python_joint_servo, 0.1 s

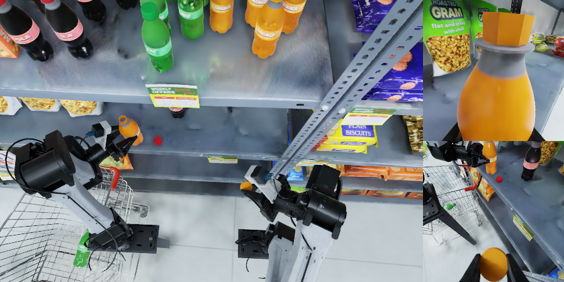R joints -23 40 44 -87 -56 -77, 130 -133 200, 39 73 -56, 86 -51 -6, 28. L joints 33 115 23 71 79 17, 326 245 73, 68 -73 -7, -73 -69 6, 54. Camera -29 -44 910, 37 2 -93, 4 -100 0
right.servo_j([-0.403, 0.702, 0.775, -1.513, -0.970, -1.348])
right.gripper.move(0.028)
left.servo_j([0.578, 2.016, 0.404, 1.236, 1.383, 0.302])
left.gripper.move(0.054)

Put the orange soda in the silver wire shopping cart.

right.gripper.move(0.016)
left.servo_j([0.576, 2.005, 0.396, 1.325, 1.383, 0.259])
left.gripper.move(0.040)
